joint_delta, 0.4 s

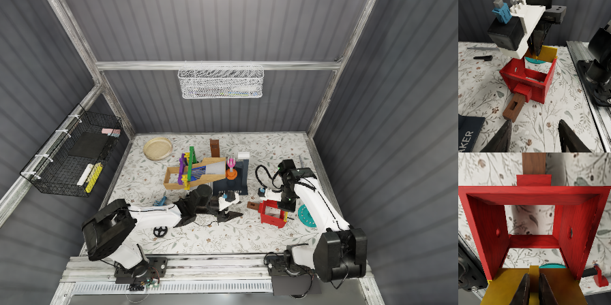R joints 4 74 58 -73 0 -67, 202 -284 121, 0 1 -100, 96 -29 0, 10. L joints -54 94 40 30 29 12, 188 -95 140, 8 -94 -34, -100 -8 -1, 47. Camera -119 -55 894, 63 0 -78, -1 -100 -1

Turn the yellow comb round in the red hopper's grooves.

R498498515482501499494 L500500500500500500499
